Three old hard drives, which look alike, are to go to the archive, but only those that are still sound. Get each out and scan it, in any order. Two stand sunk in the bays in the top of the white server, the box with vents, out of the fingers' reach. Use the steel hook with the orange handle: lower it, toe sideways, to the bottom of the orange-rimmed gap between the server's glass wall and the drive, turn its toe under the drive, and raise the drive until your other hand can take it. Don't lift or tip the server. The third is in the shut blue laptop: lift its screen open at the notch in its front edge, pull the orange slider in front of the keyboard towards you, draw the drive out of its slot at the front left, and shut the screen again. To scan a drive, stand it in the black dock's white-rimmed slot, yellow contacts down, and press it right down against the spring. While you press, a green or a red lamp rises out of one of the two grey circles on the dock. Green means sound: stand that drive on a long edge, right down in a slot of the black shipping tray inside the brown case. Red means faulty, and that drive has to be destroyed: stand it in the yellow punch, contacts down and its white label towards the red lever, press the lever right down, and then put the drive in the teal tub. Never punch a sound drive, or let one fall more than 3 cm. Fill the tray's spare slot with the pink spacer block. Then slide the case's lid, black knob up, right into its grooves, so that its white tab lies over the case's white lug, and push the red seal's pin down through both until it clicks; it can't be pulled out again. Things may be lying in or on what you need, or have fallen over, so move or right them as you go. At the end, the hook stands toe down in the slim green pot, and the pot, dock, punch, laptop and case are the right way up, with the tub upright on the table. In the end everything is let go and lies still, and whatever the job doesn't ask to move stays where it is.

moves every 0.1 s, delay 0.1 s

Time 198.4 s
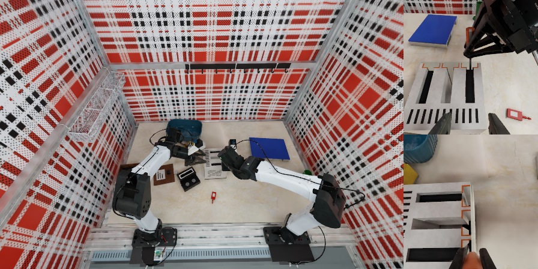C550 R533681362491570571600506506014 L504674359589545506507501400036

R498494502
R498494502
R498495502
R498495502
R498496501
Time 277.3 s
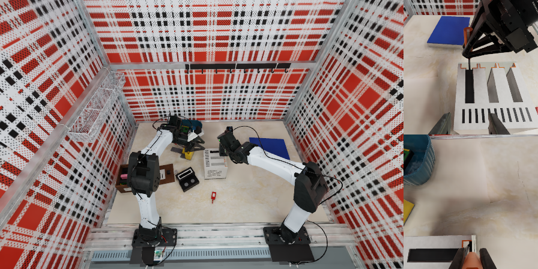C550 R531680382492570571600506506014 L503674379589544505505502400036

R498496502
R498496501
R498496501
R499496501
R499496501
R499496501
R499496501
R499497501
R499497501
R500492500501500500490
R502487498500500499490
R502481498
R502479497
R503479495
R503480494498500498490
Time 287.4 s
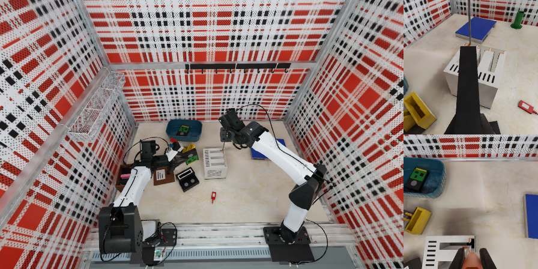C550 R531651382492569572600504507014 L480670358583538541543504410015

L474537492504491497490
L485529495504494498490
L492527493504496498490
L498522494502499499490
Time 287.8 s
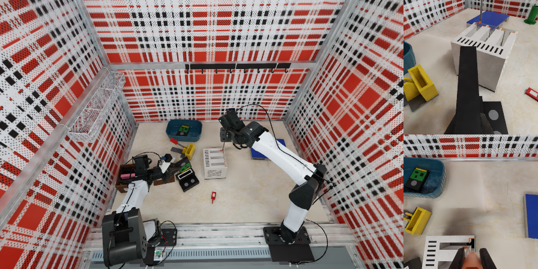C550 R531651382492569572600504507014 L471684352578534552555502416015

L499519497500499500490
L499512500
L499512500
L499514498497499500490
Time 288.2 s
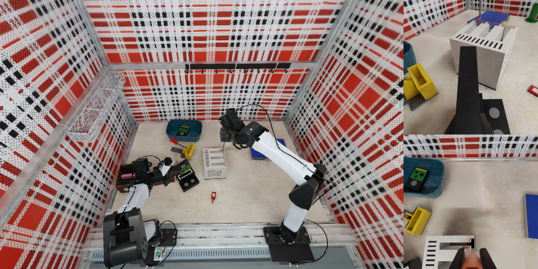C550 R531651382492569572600504507014 L471686352578532554555505417015

L499514498496499500490
L499515497496499499490
L499515497495499499490
L499512498496499500490
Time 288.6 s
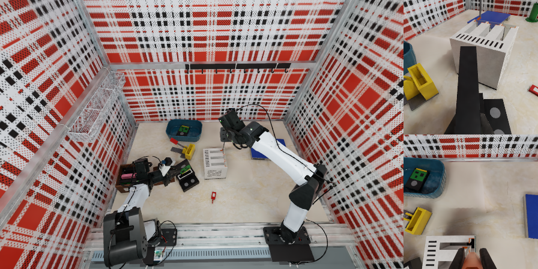C550 R531651382492569572600504507014 L471687352578532554555506417015

L499505500
L499502500
L499502500
L499502500
hold
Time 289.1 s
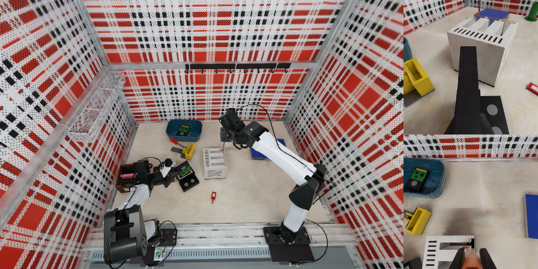C550 R531651382492569572600504507014 L471689351578533553555502417015

hold
hold
hold
hold
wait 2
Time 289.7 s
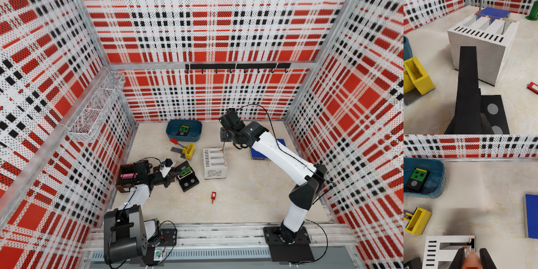C550 R531651382492569572600504507014 L471690351578534553556502417015

hold
L499500501
L498502502
L498502501
L500502501
hold
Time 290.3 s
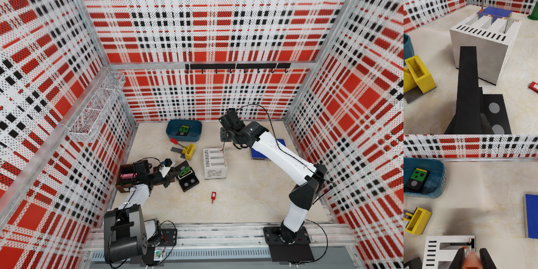C550 R531651382492569572600504507014 L470690351577534554557502418015

hold
hold
hold
hold
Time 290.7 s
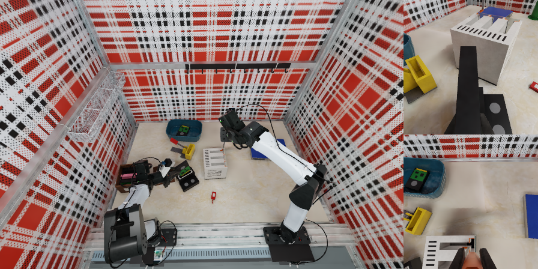C550 R531651382492569572600504507014 L470690352577534554557502418015

hold
hold
hold
L502499499
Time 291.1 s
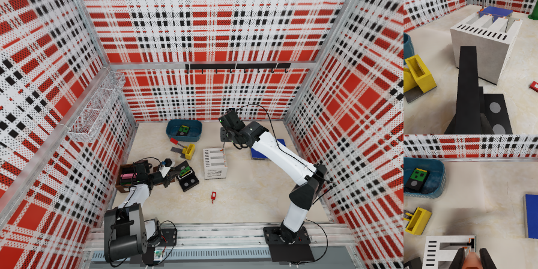C550 R531651382492569572600504507014 L470691352577534554557502418015

L503499498500502499490
L502499498
L502499499
L502499499
L502498499
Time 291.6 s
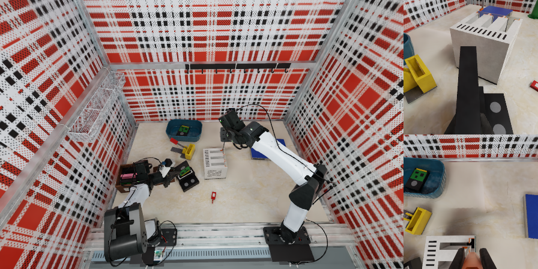C550 R531651382492569572600504507014 L470691352577534554556503417015

L502498498
L502497499
L502498499
L501498499
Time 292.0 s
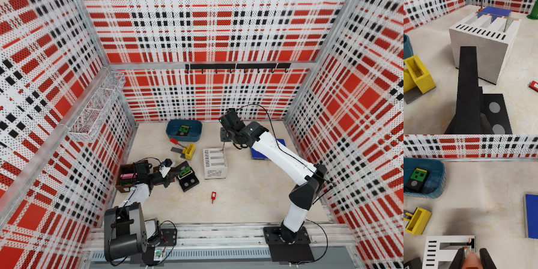C550 R531651382492569572600504507014 L470691352578534553556502417015

hold
hold
hold
hold
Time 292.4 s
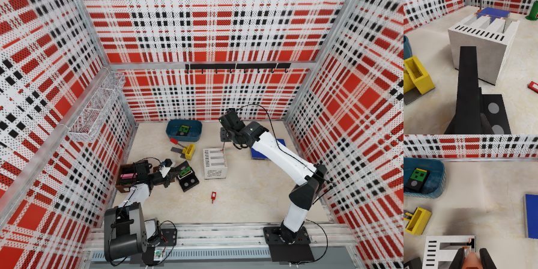C550 R531651382492569572600504507014 L470691351578533553555502417015

L501497500
L502495500501499500490
L501496501
L500499502500499500490
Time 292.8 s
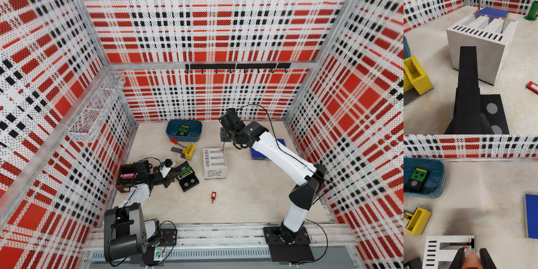C550 R531651382492569572600504507014 L471690351579533552555502416015

L499502502
L499502502
L499502502
L499502502
L498502502
L498502502
L499501502
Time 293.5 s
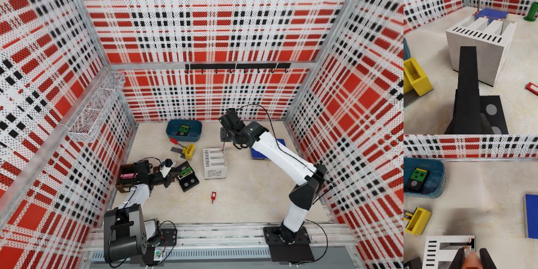C550 R531651382492569572600504507014 L471690351579533552555502416015

L499501502
L499501501
hold
hold
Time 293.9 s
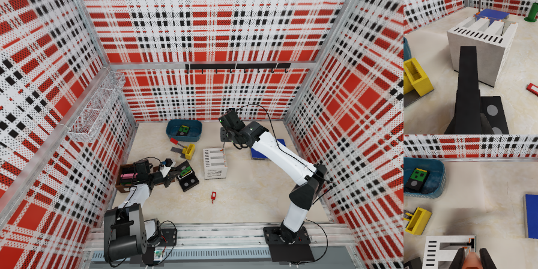C550 R531651382492569572600504507014 L471690351579533552555502416015

L499502500
hold
hold
hold
